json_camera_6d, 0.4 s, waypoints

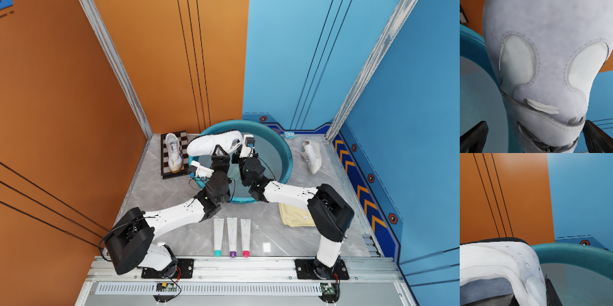R 50 -45 822, -11 -82 57, 98 0 19, 20. L -54 7 765, -15 -78 60, 20 -62 -76, 95. Camera 882, 0 -64 -77
{"right": {"position": [0.050, -0.045, 0.822], "rotation": [0.161, -0.576, -0.801, 0.981, 0.003, 0.194], "gripper": 0.020}, "left": {"position": [-0.054, 0.007, 0.765], "rotation": [-0.968, -0.007, -0.250, 0.200, -0.620, -0.758], "gripper": 0.095}}

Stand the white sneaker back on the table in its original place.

{"right": {"position": [0.050, -0.045, 0.823], "rotation": [0.159, -0.577, -0.801, 0.982, 0.005, 0.191], "gripper": 0.000}, "left": {"position": [-0.056, -0.019, 0.772], "rotation": [-0.972, 0.005, -0.235, 0.184, -0.609, -0.772], "gripper": 0.096}}
